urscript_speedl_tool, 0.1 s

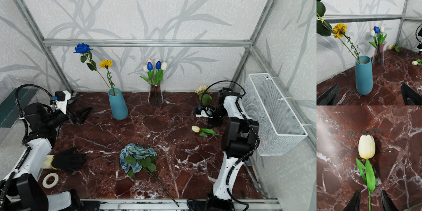R 295 798 523, -20 98 6, 28 0 96, 28. L -343 586 494, 65 10 76, 76 -2 -65, 95. Camera 885, 0 77 64, 100 0 0

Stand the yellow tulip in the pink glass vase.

speedl(in_tool([-0.001, 0.003, -0.005, 0.00, 0.00, 0.00]), a=5) # right
rq_move(179) # right
speedl(in_tool([0.000, 0.000, 0.000, 0.00, 0.00, 0.00]), a=5) # left
rq_move(0) # left
